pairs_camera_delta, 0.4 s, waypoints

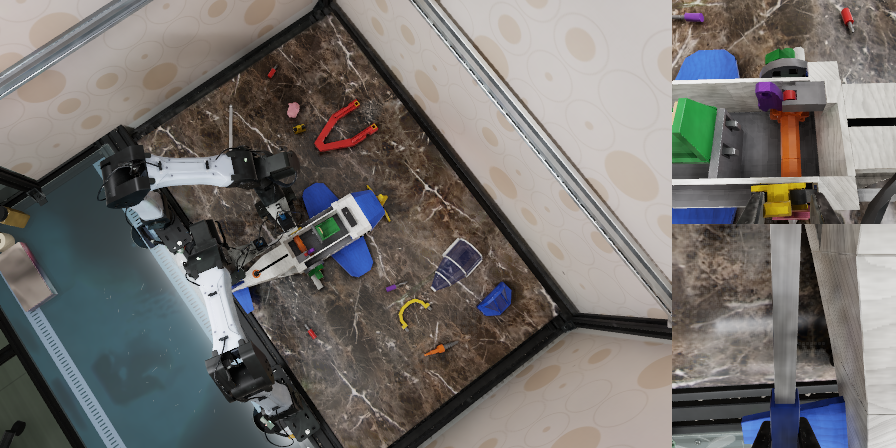R -272 115 1253, -1 16 99, 52 84 -13, 13. L -119 3 1239, 38 72 58, -86 50 -5, 25. Camera 1346, 0 -15 -99

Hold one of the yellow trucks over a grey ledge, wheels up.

R: rotation rx=+0.0 ry=+0.1 rz=+0.0 grip=-4 | L: position x=+10 y=-6 z=-6 rotation rx=+1.4 ry=+1.2 rz=-1.1 grip=-1
